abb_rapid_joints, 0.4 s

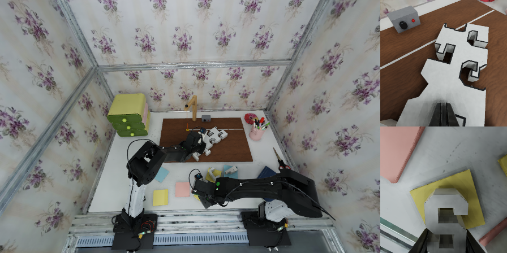R joints 73 89 47 -38 7 40, 101 -39 32, 18 15 -97, 54 -84 -2, 38. L joints -40 120 67 17 -2 -1, 422 -41 54, 65 -50 -57, -60 -80 0, 6. Camera -124 35 866, 64 0 -77, -2 -100 -2
T_ROB_R: MoveAbsJ [72.9,88.6,47.2,-37.7,7.0,40.0], vmax, fine, tool0;
T_ROB_R: g_MoveTo 37.8;
T_ROB_L: MoveAbsJ [-39.6,119.9,67.5,17.4,-2.5,-1.2], vmax, fine, tool0;
T_ROB_L: g_MoveTo 6.4;

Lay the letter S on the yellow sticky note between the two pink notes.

T_ROB_R: MoveAbsJ [73.2,88.7,47.0,-37.0,8.8,40.4], vmax, fine, tool0;
T_ROB_R: g_MoveTo 31.2;
T_ROB_L: MoveAbsJ [-39.7,120.2,68.3,15.6,-3.0,-1.5], vmax, fine, tool0;
